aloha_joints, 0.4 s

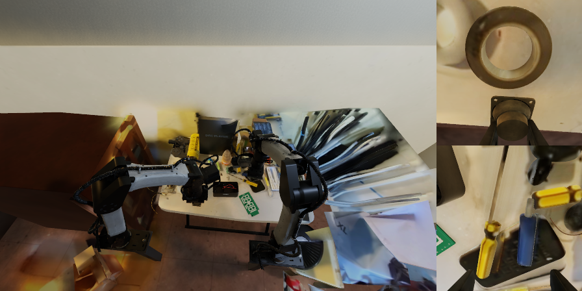R joints 14 108 77 -61 -4 -71, 324 -218 52, -4 6 -100, 99 -9 -4, 68. L joints -57 106 72 -57 1 -63, 173 33 38, -2 0 -100, 9 -100 0, 27. Camera -126 -69 826, 62 3 -79, 8 -100 2
[-1.002, 1.851, 1.254, -0.986, 0.014, -1.092, 0.29, 0.246, 1.876, 1.346, -1.062, -0.070, -1.234, 0.72]

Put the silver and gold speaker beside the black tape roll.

[-1.015, 1.877, 1.253, -0.951, 0.009, -1.106, 0.23, 0.274, 1.908, 1.393, -1.057, -0.004, -1.161, 0.72]
